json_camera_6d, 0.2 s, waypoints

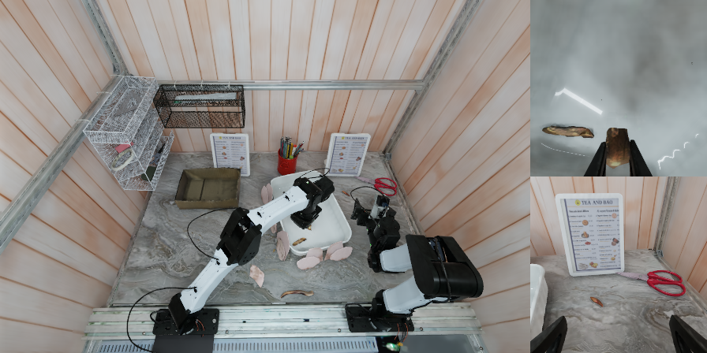R 397 101 889, 15 -68 72, 99 12 -10, 94. L 156 177 904, 11 55 83, 72 -62 32, 21. Camera 879, -1 -63 -78
{"right": {"position": [0.397, 0.101, 0.889], "rotation": [0.021, -0.726, -0.687, 0.988, 0.119, -0.095], "gripper": 0.094}, "left": {"position": [0.156, 0.177, 0.904], "rotation": [-0.685, -0.563, 0.463, 0.720, -0.618, 0.315], "gripper": 0.021}}

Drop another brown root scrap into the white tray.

{"right": {"position": [0.397, 0.101, 0.889], "rotation": [0.021, -0.726, -0.687, 0.988, 0.119, -0.095], "gripper": 0.094}, "left": {"position": [0.172, 0.177, 0.926], "rotation": [-0.697, -0.554, 0.456, 0.706, -0.642, 0.300], "gripper": 0.044}}
